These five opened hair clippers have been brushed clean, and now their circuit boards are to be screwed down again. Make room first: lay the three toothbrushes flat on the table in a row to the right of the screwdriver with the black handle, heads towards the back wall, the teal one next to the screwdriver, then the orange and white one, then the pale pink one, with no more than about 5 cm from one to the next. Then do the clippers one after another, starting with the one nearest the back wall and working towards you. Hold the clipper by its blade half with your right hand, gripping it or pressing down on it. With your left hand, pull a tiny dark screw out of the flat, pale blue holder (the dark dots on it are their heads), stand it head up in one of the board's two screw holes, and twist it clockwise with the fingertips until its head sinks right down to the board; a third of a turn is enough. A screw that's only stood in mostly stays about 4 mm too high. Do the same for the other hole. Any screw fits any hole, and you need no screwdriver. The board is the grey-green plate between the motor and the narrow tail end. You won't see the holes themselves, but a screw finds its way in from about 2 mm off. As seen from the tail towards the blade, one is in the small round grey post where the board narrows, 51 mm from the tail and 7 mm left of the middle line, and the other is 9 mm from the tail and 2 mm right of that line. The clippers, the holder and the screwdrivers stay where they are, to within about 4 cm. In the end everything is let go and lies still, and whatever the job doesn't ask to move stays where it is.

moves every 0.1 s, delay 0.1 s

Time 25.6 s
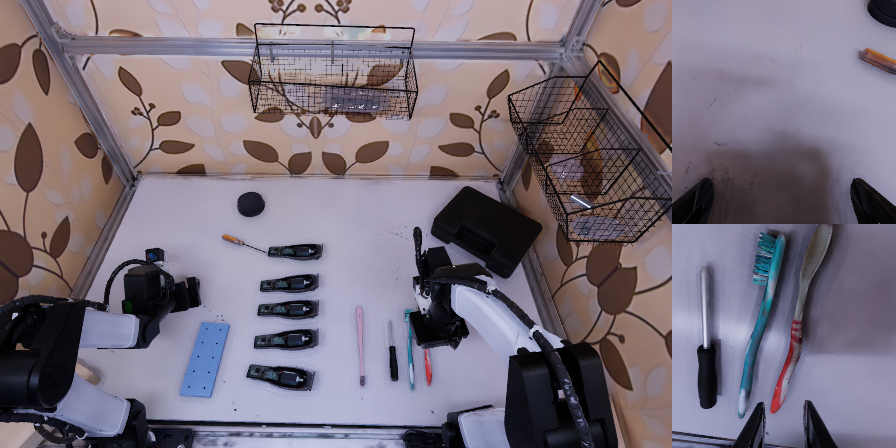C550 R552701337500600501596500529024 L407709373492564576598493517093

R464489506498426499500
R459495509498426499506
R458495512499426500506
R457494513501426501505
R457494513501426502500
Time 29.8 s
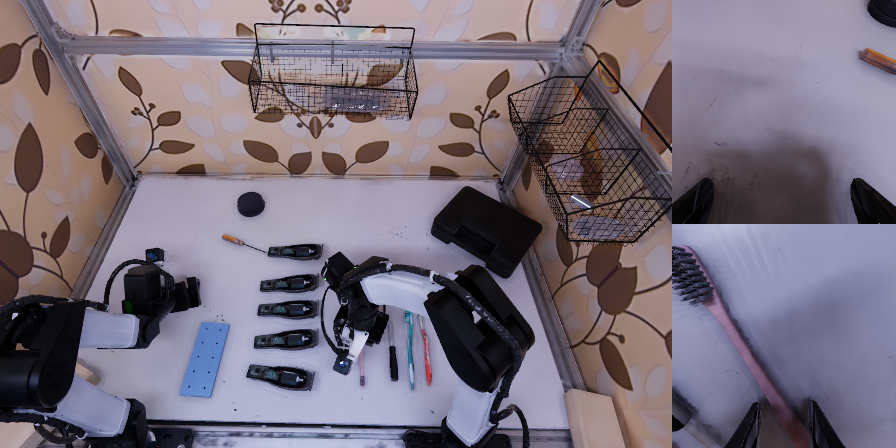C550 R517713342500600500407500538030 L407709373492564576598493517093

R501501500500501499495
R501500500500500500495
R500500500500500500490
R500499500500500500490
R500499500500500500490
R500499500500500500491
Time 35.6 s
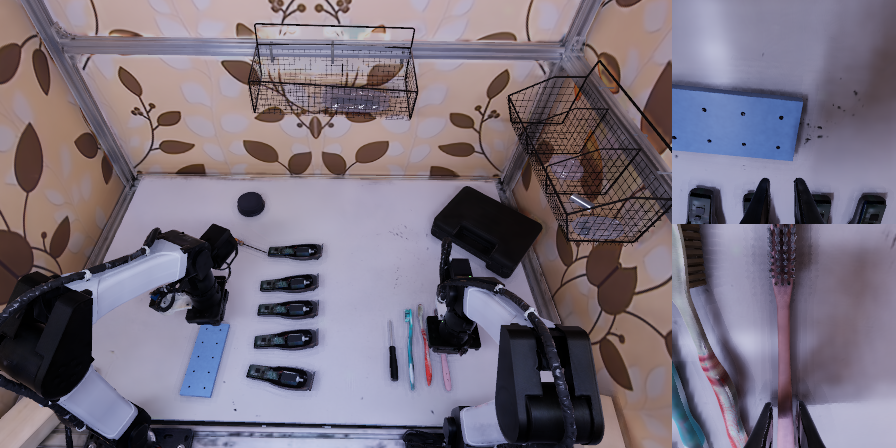C550 R563713338500600500600500499017 L438702348500600499495501600014

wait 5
R500497500
R500495500
R500487500
R500480500
R498462503501492506500
R496448507502484512500
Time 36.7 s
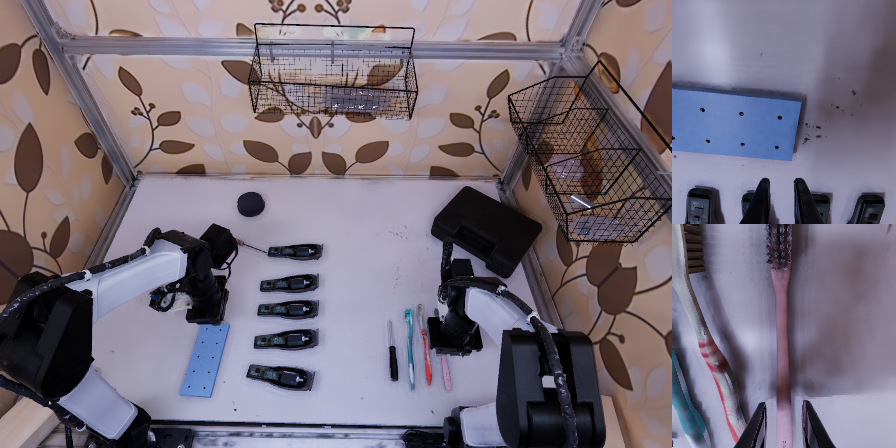C550 R563711337500600499600500499022 L438702348500600499495501600014

R479448521505472521506
R459455531506462528506
R440473541508457531509
R430486548510456532506
R425491554515458533509
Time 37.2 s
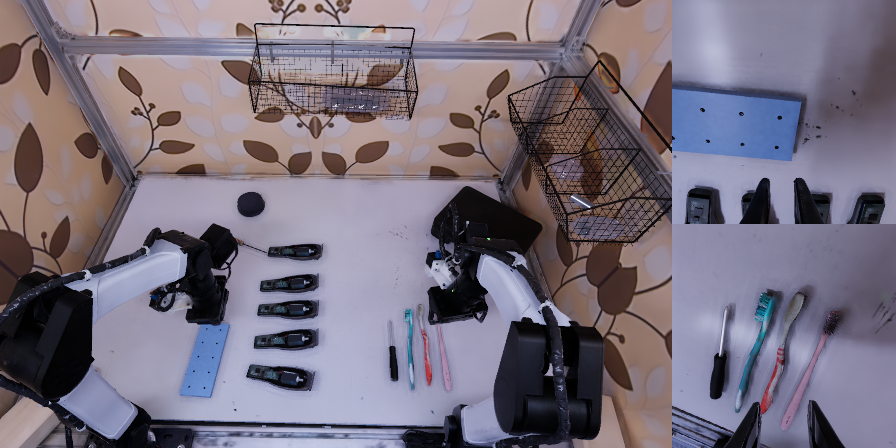C550 R555696349476597502592522533031 L438702348500600499495501600014

R424490561520461533506
R424487567525463534509 L500502499
R424485569528465534507 L500504499
R426484567530467534509 L499509497
R428484564531470533506 L499514495
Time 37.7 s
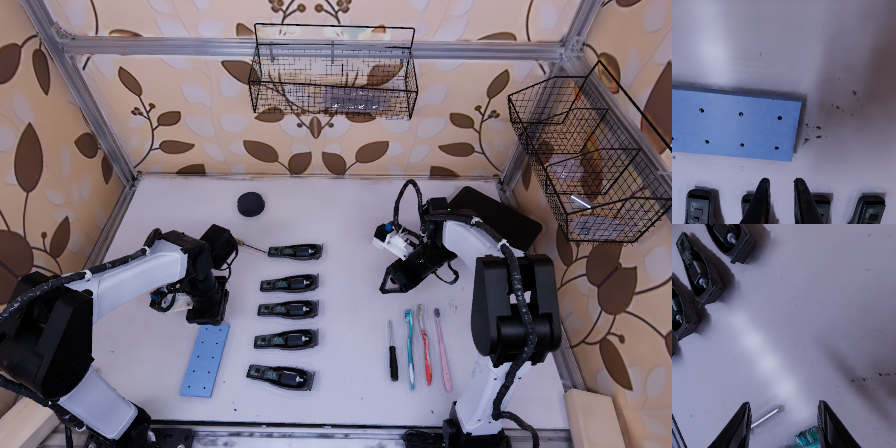C550 R530696371444583500555537575045 L438703348500600499495501600014

R432483559531473532508 L500515495
R435482555531475530505 L501513498
R440482551530479528507 L501509501
R443483547529481527505 L501508502
R449493538525484524505 L500507501
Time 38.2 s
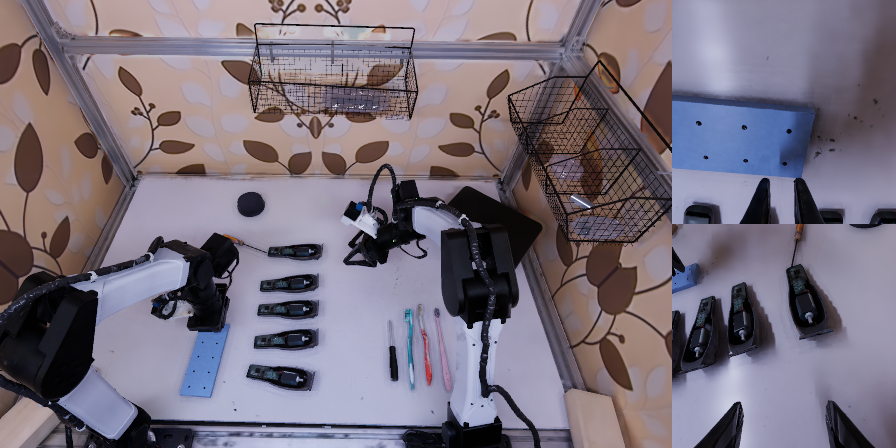C550 R508696392421561503520520596056 L438707346500600499496501600014

R454503532522487521500 L500507500
R465509520515491515500 L499506499
R473510513510493511500 L499506499
R481502508507495509500 L499505499
R485497505505496508500 L499505498
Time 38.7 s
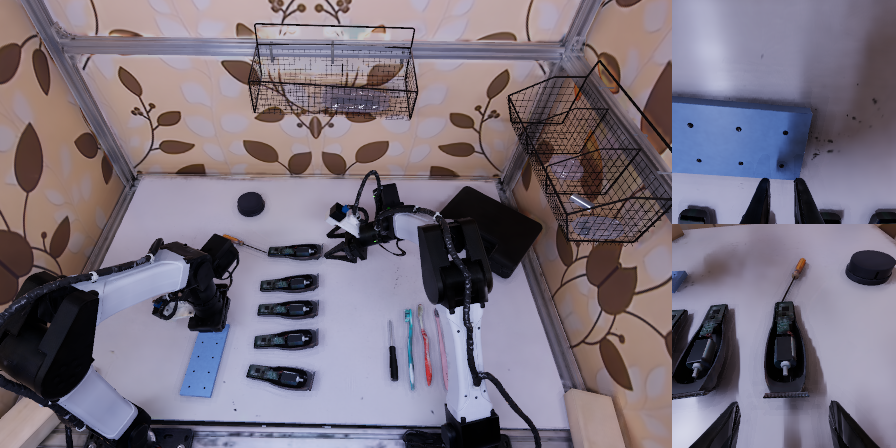C550 R496703400412548504507504600059 L438708347501600501496500600014

R488494503503497507500 L499505498
R489495501501497506500 L499505498
R489497499500497505500 L499504498
R490497498499497505500 L499503499
R490498497499497505500
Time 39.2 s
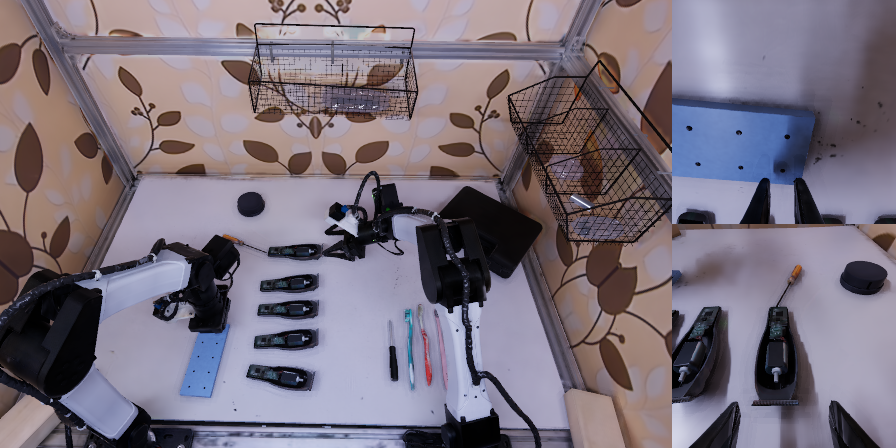C550 R495702402411545506507499600059 L438709346500600499496501600014

R490498497499497505500
R492498497499497504500
R495499498499498502500
R498498500
R499497502
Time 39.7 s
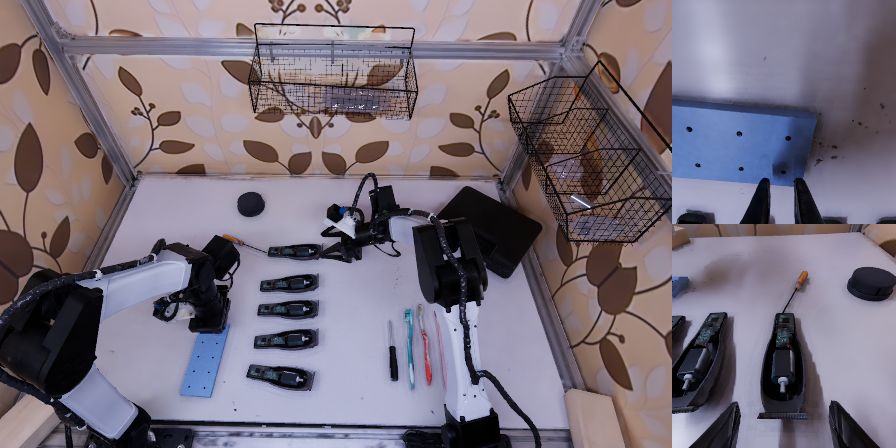C550 R493702401409542503504501600059 L438709346500600499495501600014

R500497502
hold
hold
hold
hold
